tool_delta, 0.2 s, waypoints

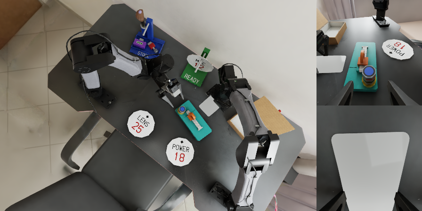R 282 939 208, 0 100 0, 65 0 -76, 71. L 82 862 188, 58 34 -74, -79 0 -62, 54. Camera 952, 0 98 19, 100 0 0

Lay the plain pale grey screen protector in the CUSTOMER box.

R499501476501499500484 L500500500500500500501
